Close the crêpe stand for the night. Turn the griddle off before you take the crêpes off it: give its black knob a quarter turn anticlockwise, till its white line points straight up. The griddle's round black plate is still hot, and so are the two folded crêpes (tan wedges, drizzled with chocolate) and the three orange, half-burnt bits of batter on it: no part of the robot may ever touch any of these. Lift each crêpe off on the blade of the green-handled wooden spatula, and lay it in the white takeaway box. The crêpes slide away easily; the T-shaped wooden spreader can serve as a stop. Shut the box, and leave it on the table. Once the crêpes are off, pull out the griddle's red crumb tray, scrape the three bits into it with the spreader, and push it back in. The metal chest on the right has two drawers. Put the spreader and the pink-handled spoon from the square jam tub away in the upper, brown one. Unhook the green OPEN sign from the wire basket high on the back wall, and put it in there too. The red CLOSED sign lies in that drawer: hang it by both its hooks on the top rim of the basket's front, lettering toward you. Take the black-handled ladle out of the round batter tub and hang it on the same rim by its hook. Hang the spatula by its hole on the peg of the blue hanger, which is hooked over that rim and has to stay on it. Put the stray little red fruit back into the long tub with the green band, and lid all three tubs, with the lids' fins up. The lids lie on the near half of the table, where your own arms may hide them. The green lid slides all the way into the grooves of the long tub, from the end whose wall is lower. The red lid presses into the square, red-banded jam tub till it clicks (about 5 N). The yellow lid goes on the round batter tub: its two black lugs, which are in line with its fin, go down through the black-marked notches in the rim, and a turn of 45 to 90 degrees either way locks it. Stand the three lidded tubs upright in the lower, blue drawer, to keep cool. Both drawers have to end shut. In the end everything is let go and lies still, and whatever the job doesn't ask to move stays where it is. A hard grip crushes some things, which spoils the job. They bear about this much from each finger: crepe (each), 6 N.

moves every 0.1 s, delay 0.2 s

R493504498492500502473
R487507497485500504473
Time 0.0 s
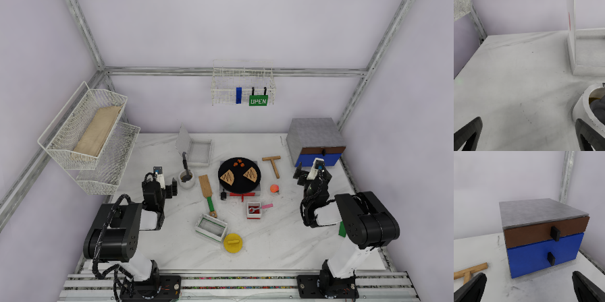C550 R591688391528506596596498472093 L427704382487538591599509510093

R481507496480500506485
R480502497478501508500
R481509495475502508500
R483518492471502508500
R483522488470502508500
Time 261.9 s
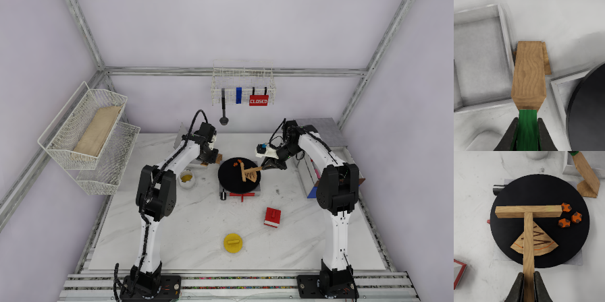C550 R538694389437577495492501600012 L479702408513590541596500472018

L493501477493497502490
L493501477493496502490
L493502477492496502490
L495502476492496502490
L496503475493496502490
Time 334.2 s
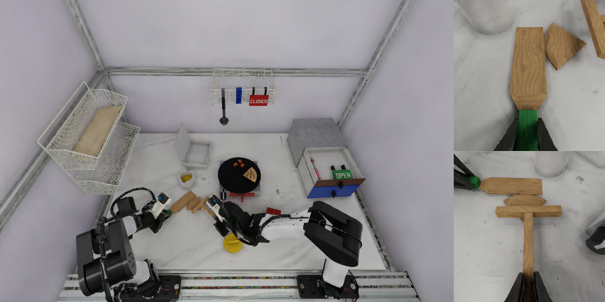C550 R487714343444567548566500576012 L438720349550567555574499433018

hold
R501502499
R501503499
R501503499
R501503499
R501503499
R508497495 L499499496498501500490
R516491492 L499499491496502500490
R524483489 L497496490496503501490
R528476487 L495494490497503501490
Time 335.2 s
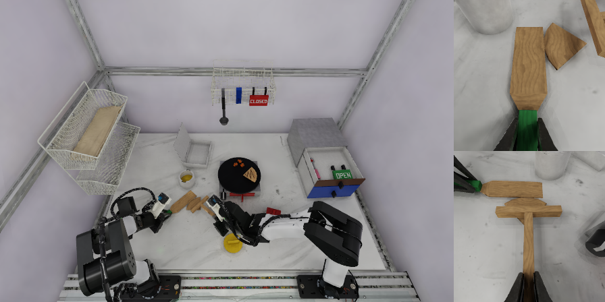C550 R489713342444567548566501576012 L438720348550568553573499432018

R531477487 L494493490498502501490
R536485487 L492492491499502501490
R541495489498500496490 L491492492499502502490
R543500491497500495490 L489492493
R543501491497499495490 L488492494
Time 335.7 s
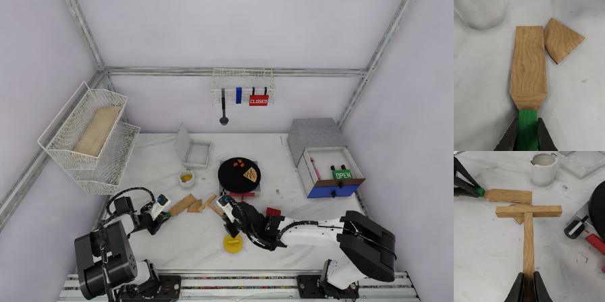C550 R498703338442564551566501575012 L437719345552570549571497429018

R541501490497499496490 L488492494501501502490
R538501489497498496490 L487490495502502503490
R535503489497497496490 L487490496502502503490
R524506490497497496490 L486490496502502503490
R514509491497497496490 L485490496503502503490
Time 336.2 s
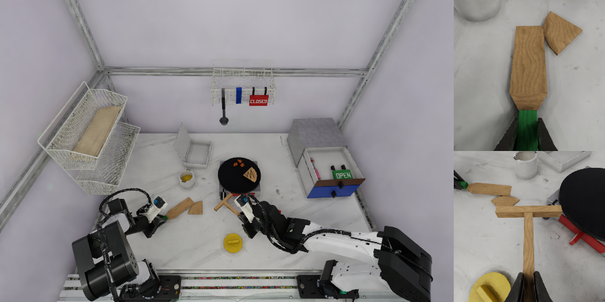C550 R514699337444564553568500573012 L434719341553572546569496428018

R506511492496497496490 L485490497503502503490
R504511493496497496490 L485491498503502503490
R503510494497498497490 L485491499504502503490
R503509495497498497490 L484491498504502503490
R503508496498499498490 L484491498504502504490
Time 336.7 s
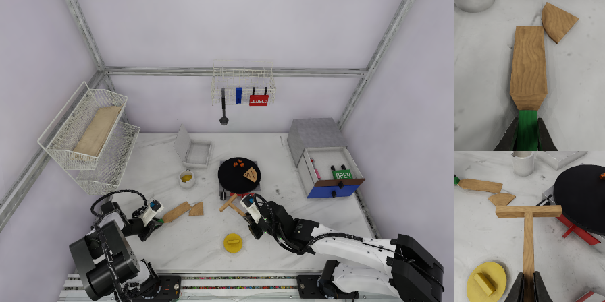C550 R516699336444565551567500574012 L431718337553573542567495426018

R502506497 L484490498504503504490
R502504498 L484490499504503504490
L484490499505503504490
L482491499505503506490
L481492500506504507490
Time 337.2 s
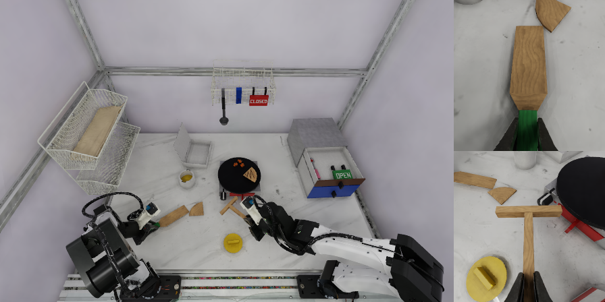C550 R517701335444567550567500575012 L428717332554575539564494423018

L480494504506502507490
L480496507507500507490
L484499509506498506490
L487502511504497504490
L491502513504496504490
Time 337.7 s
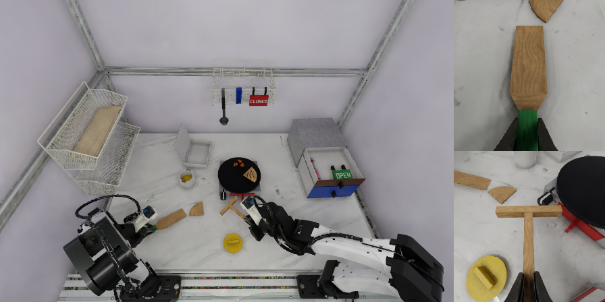C550 R517701335444567549567500575012 L426717330553576538561497421018

L493502515504496504490
L495501517504496505490
L495500519504496505490
L496499519504495506490
L496499519504495505490
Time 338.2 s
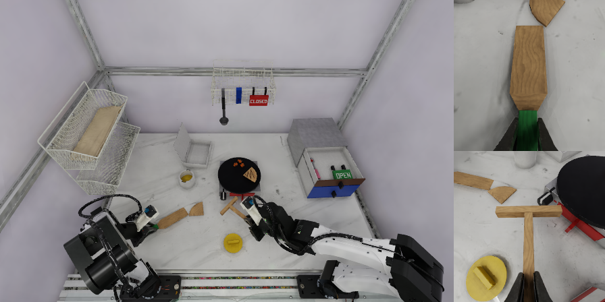C550 R517701335444567549567500575012 L429718333555574538561496421018

L497498520504495505490
L497498520504495505490
L498498520504495505490
L498497520504495505490
L499497520504495505490
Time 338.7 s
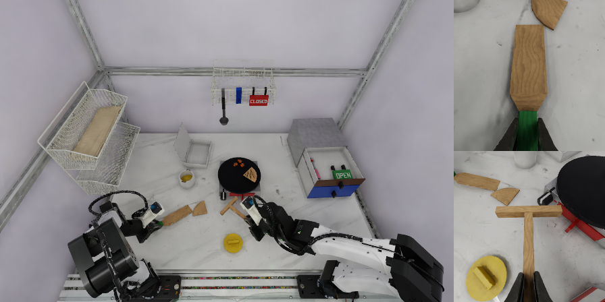C550 R517701335444567549567500575012 L433718336554575538560497420018

L498497519504495504490
L496497516503495504490
L496496515503496503490
L497496513503496503490
L498496513503497503490
